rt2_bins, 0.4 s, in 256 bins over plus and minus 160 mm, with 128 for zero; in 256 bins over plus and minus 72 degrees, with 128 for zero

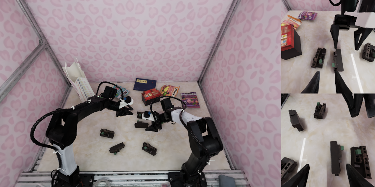R 297 -98 81, 3 77 -63, 100 -2 4, 73. L 364 3 128, -1 -84 -54, -100 0 2, 31. Camera -121 -61 880, 65 0 -76, -1 -100 -1

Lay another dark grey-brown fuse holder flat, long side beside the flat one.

0 128 128 128 128 128 128 55 128 128 128 128 128 128 168
